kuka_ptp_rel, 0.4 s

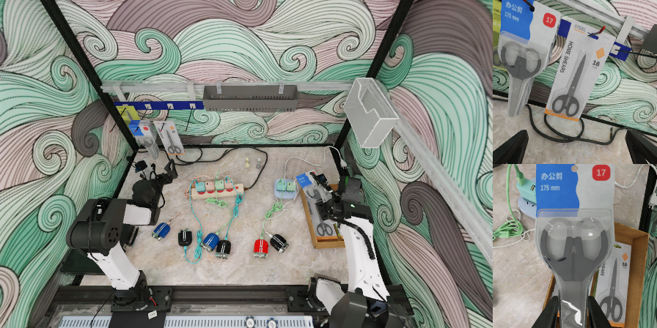R joints -15 63 52 -45 -9 -33, 284 -352 173, 58 1 -82, 29 -94 19, 29. L joints -1 104 35 73 1 -20, 470 301 189, 100 -1 6, -3 -94 34, 95. Camera -108 -69 883, 64 1 -77, 0 -100 -1

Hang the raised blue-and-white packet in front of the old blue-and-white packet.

R: PTP_REL {A1 3.61, A2 -1.98, A3 0.97, A4 1.64, A5 0.80, A6 -3.15}
R: GRIP(23.0)
L: PTP_REL {A1 -7.33, A2 -9.49, A3 -2.23, A4 -7.65, A5 -6.60, A6 -7.39}
L: GRIP(96.0)
